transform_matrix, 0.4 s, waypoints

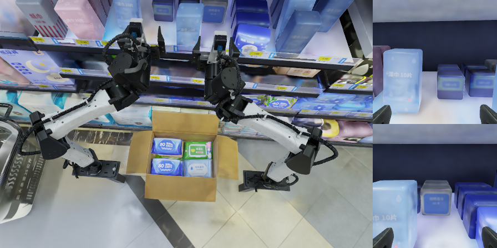R 342 -86 497, 98 1 19, 1 -100 1, 93. L 365 141 500, 98 4 19, 5 -100 -1, 93. Camera -149 -21 966, 39 1 -92, 7 -100 2
right matrix: -0.187 0.012 0.982 0.342 0.005 -1.000 0.014 -0.086 0.982 0.008 0.187 0.497; gripper: 0.093
left matrix: -0.189 0.046 0.981 0.365 -0.016 -0.999 0.044 0.141 0.982 -0.007 0.189 0.500; gripper: 0.093

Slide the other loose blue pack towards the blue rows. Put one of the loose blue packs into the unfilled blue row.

right matrix: -0.184 -0.003 0.983 0.339 0.012 -1.000 -0.001 -0.012 0.983 0.012 0.184 0.497; gripper: 0.094
left matrix: -0.178 0.001 0.984 0.417 -0.014 -1.000 -0.002 0.218 0.984 -0.014 0.178 0.498; gripper: 0.094
